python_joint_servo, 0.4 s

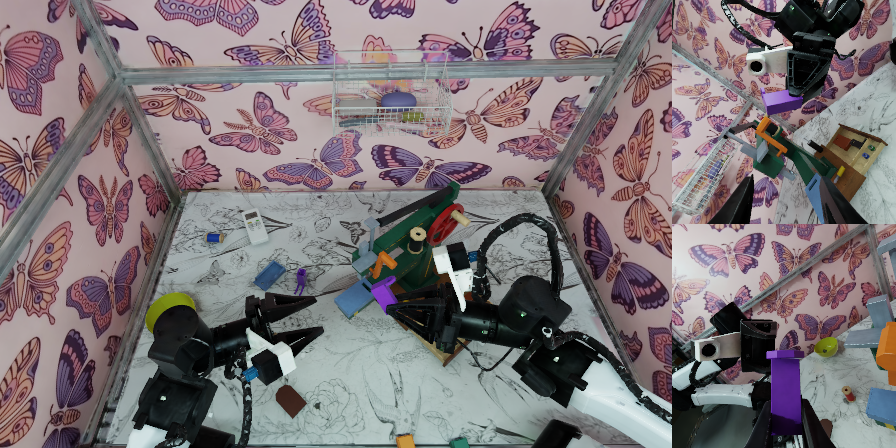R joints 41 53 38 17 -37 32, 172 -12 342, 20 98 2, 84 -16 -52, 18. L joints -15 31 30 4 58 50, 162 115 332, 30 -95 4, -57 -22 -79, 48. Camera -108 70 880, 64 1 -77, 0 -100 -2
right.servo_j([0.718, 0.929, 0.670, 0.290, -0.643, 0.565])
right.gripper.move(0.018)
left.servo_j([-0.259, 0.544, 0.528, 0.073, 1.007, 0.869])
left.gripper.move(0.048)

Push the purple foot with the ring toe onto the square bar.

right.servo_j([0.814, 1.055, 0.951, 0.036, -0.463, 0.833])
right.gripper.move(0.004)
left.servo_j([-0.222, 0.545, 0.478, 0.282, 0.951, 1.001])
left.gripper.move(0.049)
